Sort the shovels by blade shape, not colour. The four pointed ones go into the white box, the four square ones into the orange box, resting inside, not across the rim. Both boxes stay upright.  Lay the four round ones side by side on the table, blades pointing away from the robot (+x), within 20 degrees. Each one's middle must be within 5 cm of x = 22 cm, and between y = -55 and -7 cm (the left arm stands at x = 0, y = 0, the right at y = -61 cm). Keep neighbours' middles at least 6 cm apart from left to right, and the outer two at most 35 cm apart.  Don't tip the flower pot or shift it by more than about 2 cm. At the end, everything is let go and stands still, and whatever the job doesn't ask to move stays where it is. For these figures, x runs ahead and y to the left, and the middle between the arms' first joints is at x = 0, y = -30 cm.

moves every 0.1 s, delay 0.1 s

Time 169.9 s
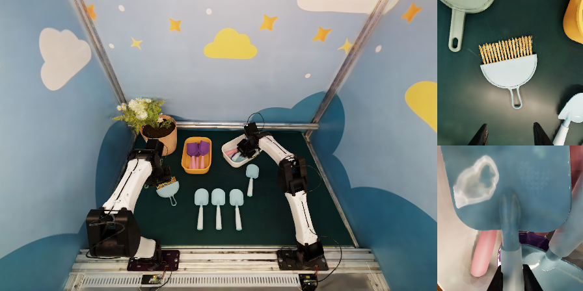C550 R536710412465589529567545441020 L441687347501598519595493531043

R496492508506497503490
R496492507505497503490
R496492507505497503490
R496492507505497503490
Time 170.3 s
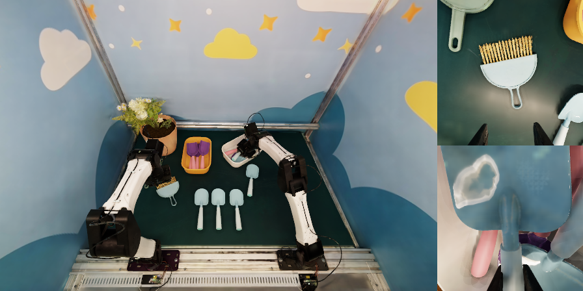C550 R536710412465589529567546442020 L441687347501598519595493531043

R496493506505498503490
R496494504504498503490
R497495503503499502490
R498495502
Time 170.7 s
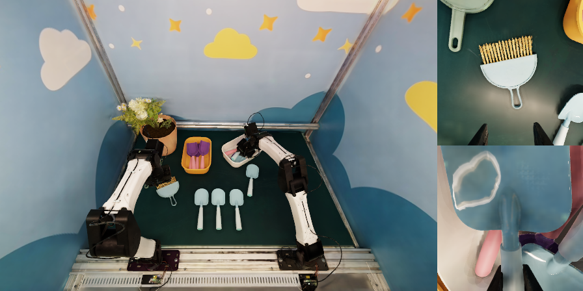C550 R535709413463587531567549444020 L441687347501598519595493531043

R499497501
hold
hold
R501502499
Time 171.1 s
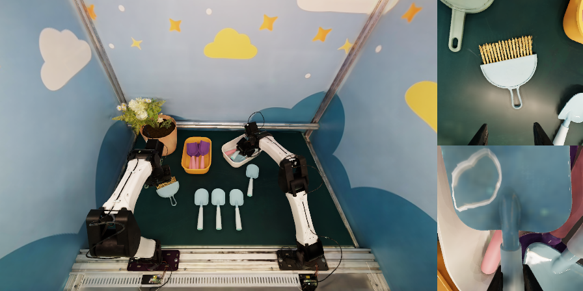C550 R534708414461586533567551446020 L441687347501598519595493531043

R501502499
hold
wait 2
R501501500499500500516
R501501500499500500516
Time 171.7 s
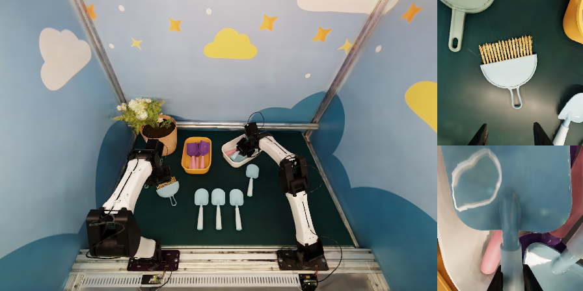C550 R534708414461586533567551446022 L441687347501598519595493531043

R501500500499500500512
hold
hold
hold
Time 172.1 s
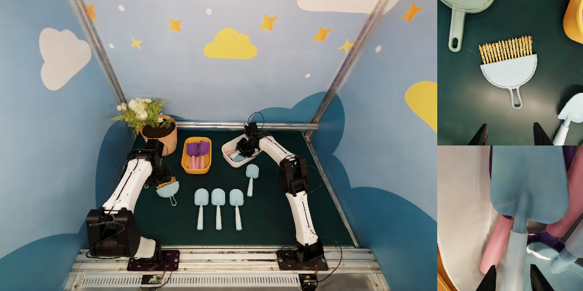C550 R534708413462586532567550446035 L441687347501598519595493531043

R500486501
R500472501
R501463497500499497509
R503463491499498494509
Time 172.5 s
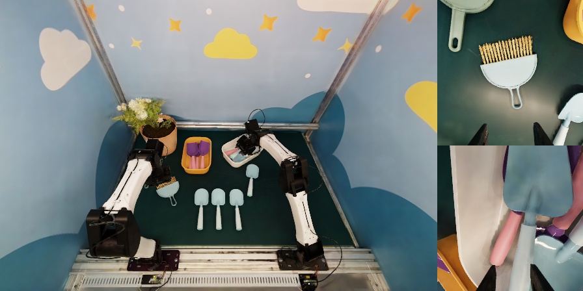C550 R534701414461585534567552447037 L441687347501598519595493531043

R507474478496496490506
R511484467494495487500
R513495457493494484500
R513494452495493484500
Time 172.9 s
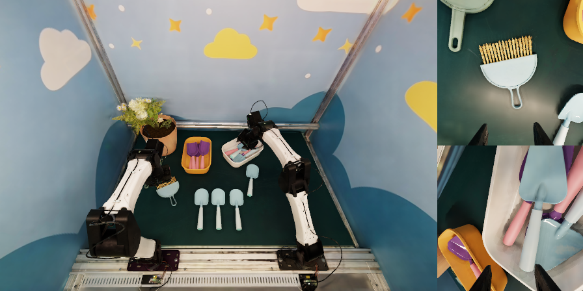C550 R535690411464587533571548449044 L441687347501598519595493531043

R513496450497492484500
R514499453499492484500
R515507457500492484500
R515512460500492485500
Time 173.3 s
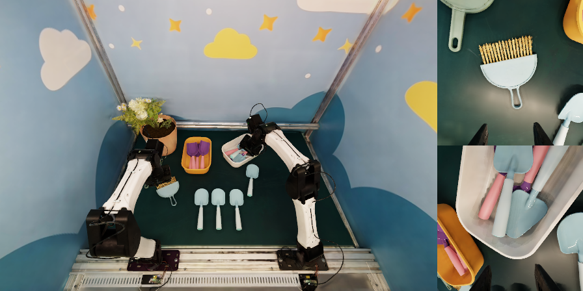C550 R539687395474593526581536453044 L441687347501598519595493531043

R514516463501493486500
R513517465502493486500
R513518466502493486500
R512519467502493487500
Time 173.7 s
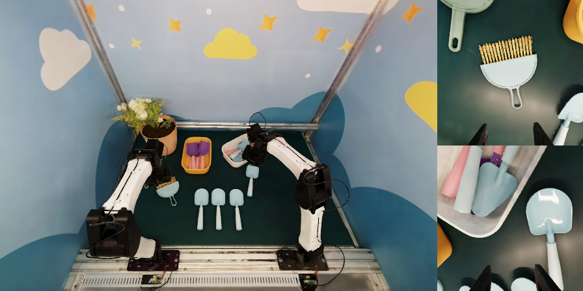C550 R543691380484596522588524460044 L441687347501598519595493531043

R512521468501493487500
R513524469501493487500
R510517480502495490500
R509518483502495491500
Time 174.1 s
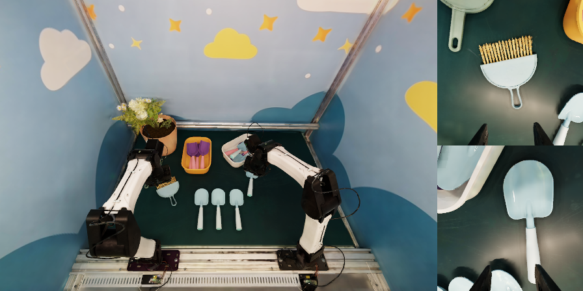C550 R546697369493598519593514467044 L441687347501598519595493531043

R508517486502496491500
R509519484501496491500
R507515487501497492500
R506514491501497493500
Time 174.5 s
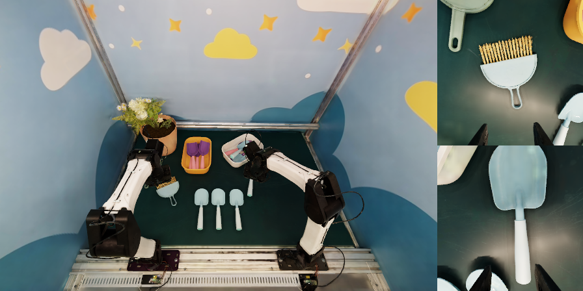C550 R547702363498598519595508471044 L441687347501598519595493531043

R506513494501498494500
R506514494501498494500
R506514493500498494500
R506514493500498494500
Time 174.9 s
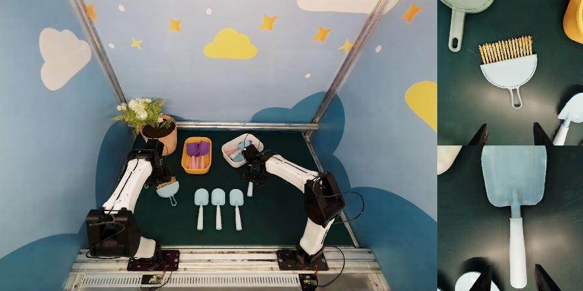C550 R548704362500598519596505473044 L441687347501598519595493531043

R505513494500498494500
R506514493500498494500
R506514493500498494500
R506512494500499494500
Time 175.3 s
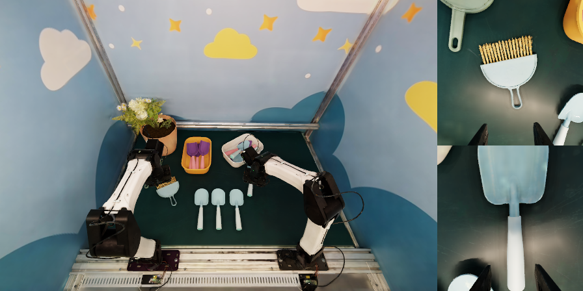C550 R548707360502598519597503475044 L441687347501598519595493531043

R505509496500499495500
R505507497500500496500
R505507497500500496500
R505507496499500496500
